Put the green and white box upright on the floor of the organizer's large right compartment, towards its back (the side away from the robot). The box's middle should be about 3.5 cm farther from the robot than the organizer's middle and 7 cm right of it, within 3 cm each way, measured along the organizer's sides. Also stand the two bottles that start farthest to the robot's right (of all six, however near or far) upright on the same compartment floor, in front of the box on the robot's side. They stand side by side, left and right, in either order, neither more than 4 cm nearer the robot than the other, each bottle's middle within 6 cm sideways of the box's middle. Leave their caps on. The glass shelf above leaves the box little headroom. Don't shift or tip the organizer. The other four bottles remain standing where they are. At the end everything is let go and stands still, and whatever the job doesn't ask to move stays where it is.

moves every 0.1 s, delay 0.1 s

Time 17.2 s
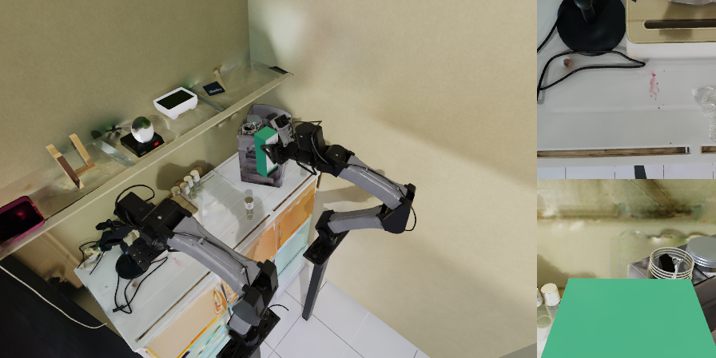C548 R501663436431525568570499571062 L425682348467589532568499574092

R510491500502504503490
R509492500502503503490
R508490500502503504490
R508489499502502504490
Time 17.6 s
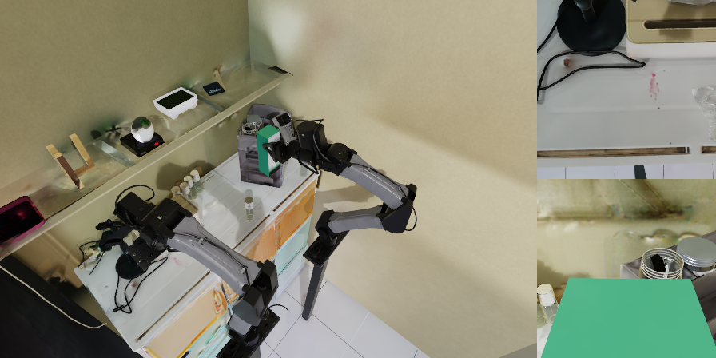C548 R502663436433526569572499570062 L425682348467589532568499574092

R507490499502502504490
R504492500502501503490
R501495500
R499496501
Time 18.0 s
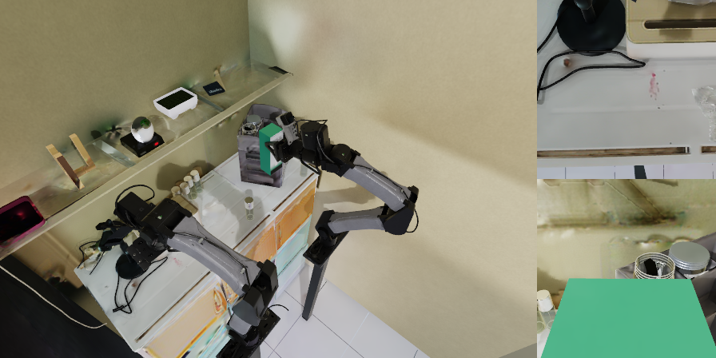C548 R504661435433523571573500569062 L425682348467589532568499574092

R499497501
R499497500
R499497500
R499497500
R499497500
R499497500
R499497500
R499498500
R499498500
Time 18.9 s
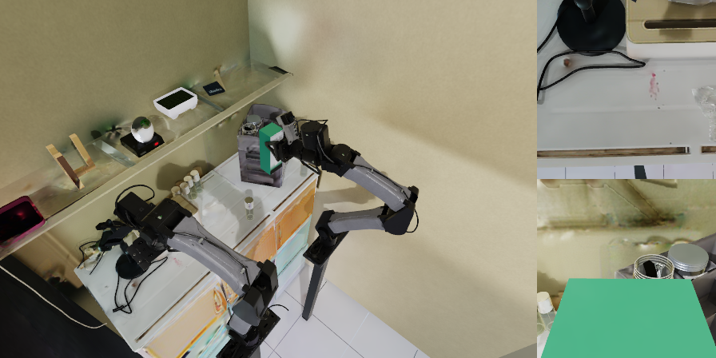C548 R504660435433523571573500568062 L425682348467589532568499574092

hold
hold
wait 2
R499493496499496501490
R500485491498492502490
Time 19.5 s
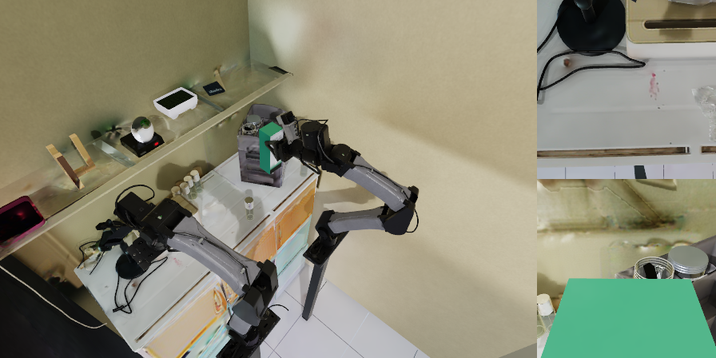C548 R504660436433522571573500568062 L425682348467589532568499574092

R505466492499490506490
R509455493501489508490
R508457502504490507490
R502465507505489505490
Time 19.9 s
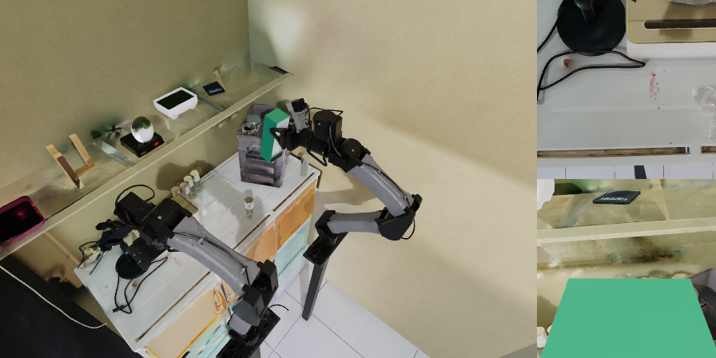C548 R509644436430510570571506570062 L425682348467589532568499574092

R497480519506490501490
R494485526509490500490
R493487525510491500490
R494488526512491499490
